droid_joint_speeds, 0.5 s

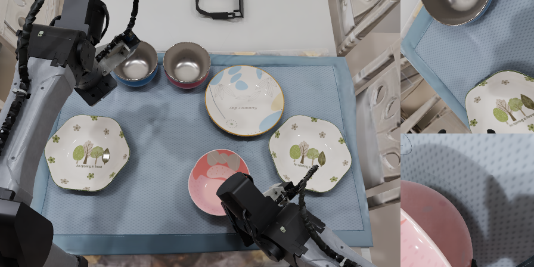R joints 46 52 27 -42 6 105, 150 -98 57, 34 21 -92, -80 -45 -40, 3. L joints -10 97 93 -68 -9 39, 375 192 201, 34 10 -94, -68 -66 -32, 30. Camera -1 0 850, 38 -3 -92, -1 -100 3

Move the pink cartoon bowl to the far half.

[-0.05, 0.15, 0.37, -0.14, -0.02, -0.06, 1.00, 0.00, 0.00, 0.00, 0.00, 0.00, 0.00, 0.68]
